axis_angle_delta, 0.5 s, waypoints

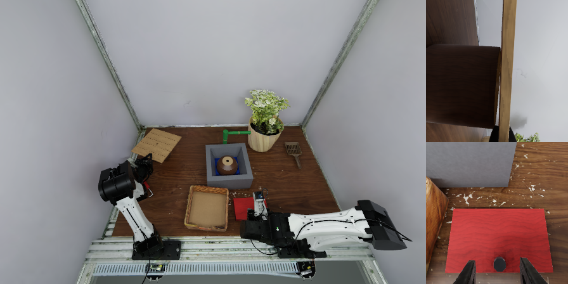R 134 -119 102, 70 3 -71, 5 -100 0, 46. L 435 411 106, 98 -18 -5, 6 1 100, 6. Camera -121 62 873, 65 0 -76, -1 -100 -1

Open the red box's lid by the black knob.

right position: -0.1 0.1 -0.1; rotation: 0.70 -0.34 -0.63 0.2; gripper: 4.6
left position: 0.0 0.0 0.0; rotation: -0.19 -0.77 0.61 0.8; gripper: 6.2
